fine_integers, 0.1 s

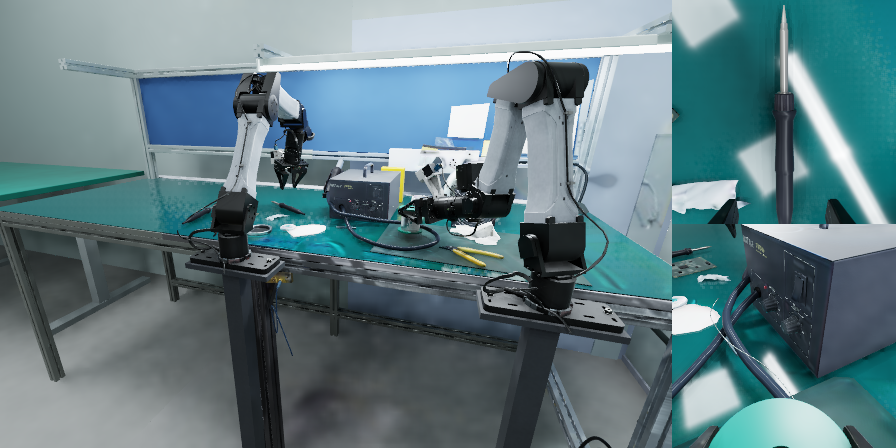R 311 -44 78, 45 86 -24, 88 -47 -4, 66. L 443 390 94, 12 25 -96, 86 -51 -2, 49. Camera -566 -118 314, 90 30 -31, 31 -95 0
31133,-4443,7806,-17793,-10389,-13616,6615,44268,39012,9438,-25750,-14709,-3411,4910

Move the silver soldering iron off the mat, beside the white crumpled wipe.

30856,-5108,8245,-17379,-10615,-13730,2532,44274,38993,9458,-25759,-14712,-3404,5017
